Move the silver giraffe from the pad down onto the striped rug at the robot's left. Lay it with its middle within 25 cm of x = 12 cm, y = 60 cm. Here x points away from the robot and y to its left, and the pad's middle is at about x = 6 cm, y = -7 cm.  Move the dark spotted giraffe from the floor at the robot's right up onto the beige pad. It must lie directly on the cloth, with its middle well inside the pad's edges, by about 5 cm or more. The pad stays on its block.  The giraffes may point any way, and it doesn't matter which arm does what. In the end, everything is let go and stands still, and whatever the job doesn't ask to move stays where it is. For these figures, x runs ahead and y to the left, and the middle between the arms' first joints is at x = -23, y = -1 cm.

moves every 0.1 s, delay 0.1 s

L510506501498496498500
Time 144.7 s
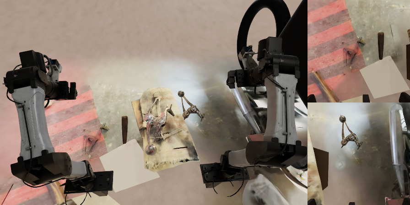C556 R581647373497587550600499508095 L402650360495589545600501509095

L519511502496492497500
L530518503494486495500
L532521503493481494500
L532523503492476494494
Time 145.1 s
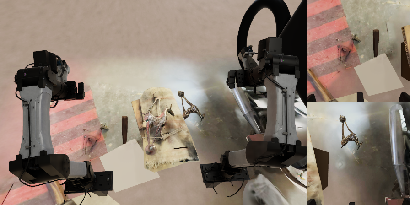C556 R581647373497587550600499508095 L411653361497591541599498511095

L530524504492474494494
L530525504492473495494
L529525504492472495500
L530524504492473495500
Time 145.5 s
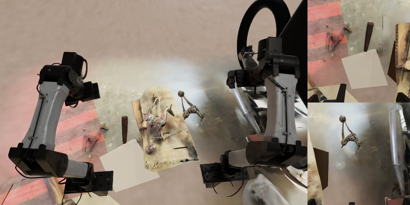C556 R581647373497587550600499508095 L424661362497595531596494528087

L530524504492473495500
L531524503492473495500
L532524502492473495500
L533523503492474495494
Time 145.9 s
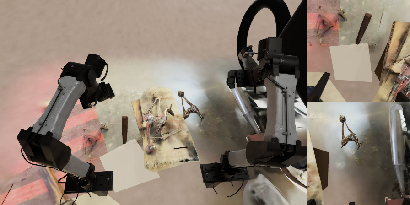C556 R581647373497587550600499508095 L436668363497598521588492547087

L534522504492474495494
L536520505493474494495
L539518505493475493500
L541517504494475492500
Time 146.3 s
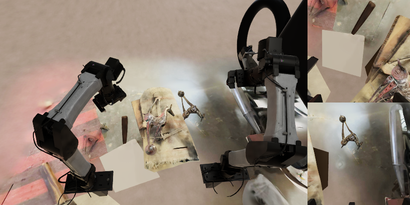C556 R581647373497587550600499508095 L447677364497599511576495565080

L541517504493476492500
L542518503492476492495
L542517503492476492495
L543517502491476492500
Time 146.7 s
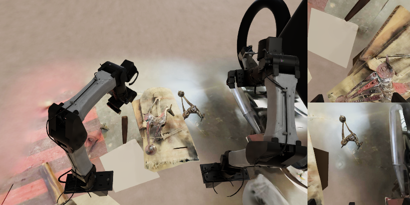C556 R581647373497587550600499508095 L460683366502600504561495579076

L543517501491476493500
L543516501491478494500
L540515500492481495500
L530511499494486496500
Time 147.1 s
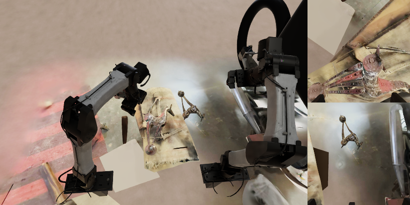C556 R581647373497587550600499508095 L474689367509600498545498589075

L525508498496490497500
L521506498497493498500
L520506499497495499500
L517506498497496500500
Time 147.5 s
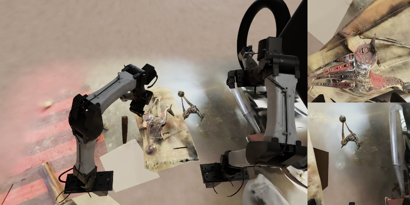C556 R581647373497587550600499508095 L482692367512599497537499593075

L513506498497496501500
L510505498497497501500
L509504498497497501500
L508504498497498501500
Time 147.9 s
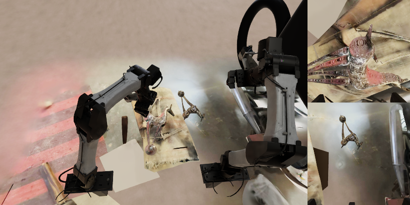C556 R581647373497587550600499508095 L487693368513599497536498593075

L508504497497498501500
L508505496497498501500
L505504496497498501500
L503503496497498501500
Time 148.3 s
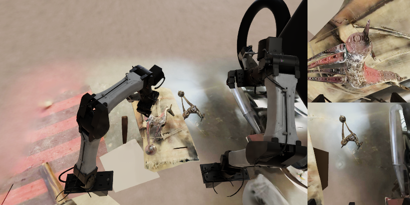C556 R581647373497587550600499508095 L489694368513599497536498593075

L501502497
L501502497
L501502497
L501502497
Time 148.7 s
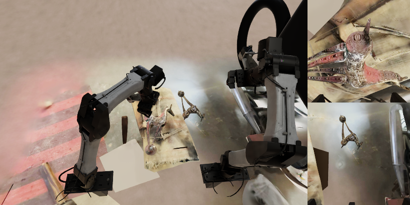C556 R581647373497587550600499508095 L489694368513599497535498594075

L500502497
L499502496
L498501496
L499500497
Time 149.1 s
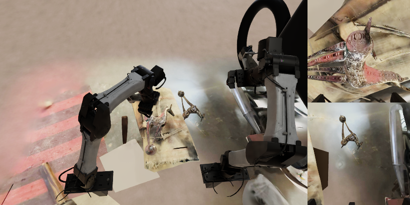C556 R581647373497587550600499508095 L490695368513599495534500594075

hold
hold
hold
hold
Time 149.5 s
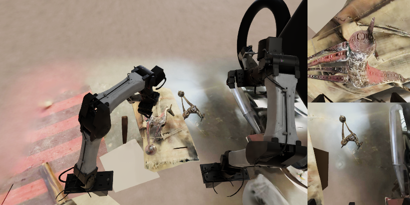C556 R581647373497587550600499508095 L490695367512599495534501594075

L505511500
L510521499
L515534499
L516541498
L513533501
L510527503
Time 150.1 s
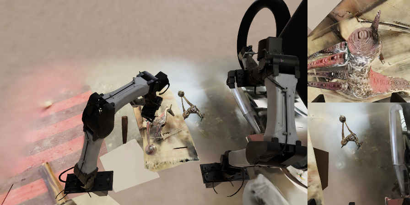C556 R581647373497587550600499508095 L493703365511599493535503594075

L508523504503499498500
L505519503
L504520502
L504519502
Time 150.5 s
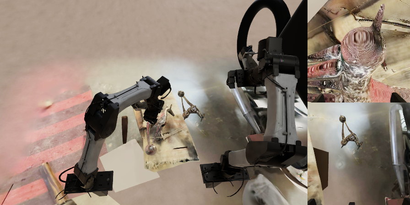C556 R581647373497587550600499508095 L496709366512599494534502594075

L502520501
L501517501
L501515501
L501514501
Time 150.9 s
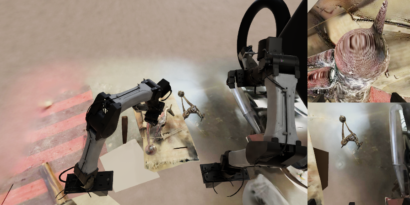C556 R581647373497587550600499508095 L497713366512599495534501594075

L500515500
L500516499
L499516499
L499512499500500501491
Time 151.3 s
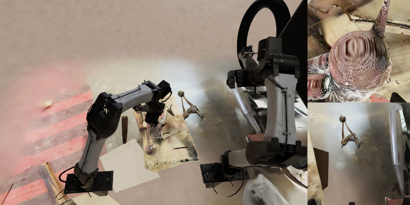C556 R581647373497587550600499508095 L497716366513599495534500594075

L499509499500500501491
L499508499500501501495
L499507498
L499507498
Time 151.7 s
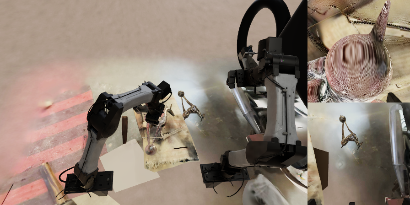C556 R581647373497587550600499508095 L497717366512599496534500594066

L499507498
L499507498499501501493
L499505498499501500493
L500503498
L500501497
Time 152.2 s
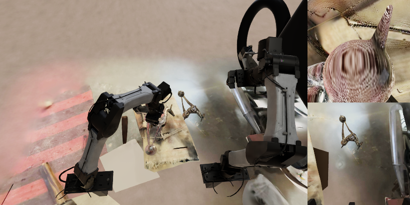C556 R581647373497587550600499508095 L497718366512599496533500594060

L500500498
L500500498
L500500498499501500460
L500500498499501500460
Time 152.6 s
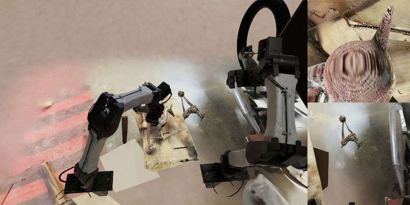C556 R581647373497587550600499508095 L497718366512599495533501594054

L500500499500501500460
L501500500501501499460
L501500500501501500460
hold
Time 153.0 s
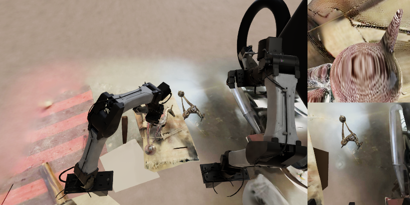C556 R581647373497587550600499508095 L496719366512599495534501594049

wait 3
L500487500
L500475500
L493457502
L484441504500501500490
L476442508501500499490
L473447510502499497490
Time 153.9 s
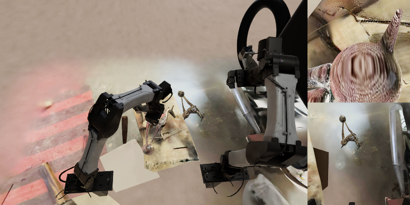C556 R581647373497587550600499508095 L496714364509599492539504592049

L471454510503498497490
L475460508503498497490
L482467505503498497490
L484470503503497498490
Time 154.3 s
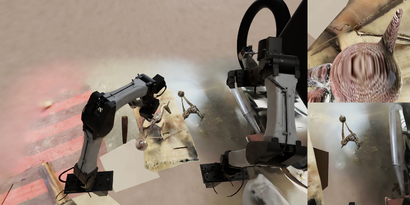C556 R581647373497587550600499508095 L489707366509599491541504591049

L485472504503497498490
L485471506503496497490
L484470507504496497490
L484470507504496497490
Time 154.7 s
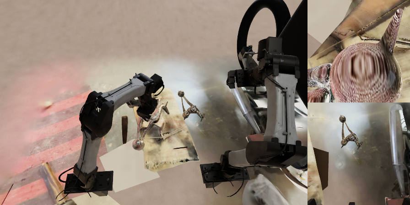C556 R581647373497587550600499508095 L486707366509599490543505590049

L486470505504496497490
L489472505504495497490
L491473504503495497490
L492474505503495498490
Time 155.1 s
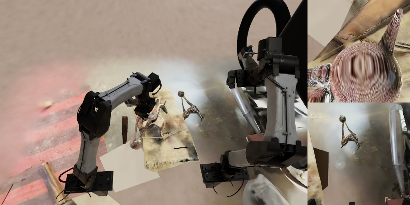C556 R581647373497587550600499508095 L484706367509599491544504590049

L493474505503495498490
L493474505504494497490
L494474506504494497490
L495476506504495497490
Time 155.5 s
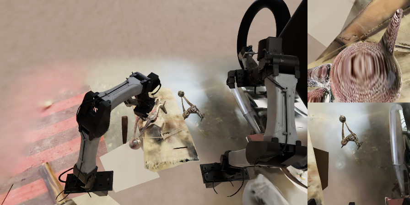C556 R581647373497587550600499508095 L483705366509599491544504590049

L497482504503496498490
L501491503502497499490
L502498502
L501501502
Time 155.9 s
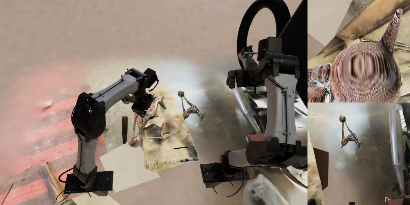C556 R581647373497587550600499508095 L482699367512599494541501591049

L501501502
L501501501
L501501501
L501501501
L501501501
L501501502
L501501501
L501501501
hold
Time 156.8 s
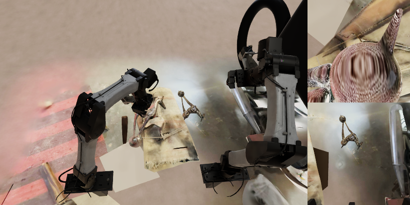C556 R581647373497587550600499508095 L482699368512599494540501592049

L486501502500502500490
L470502504500504500490
L464502504499505500490
L456501503499506501490
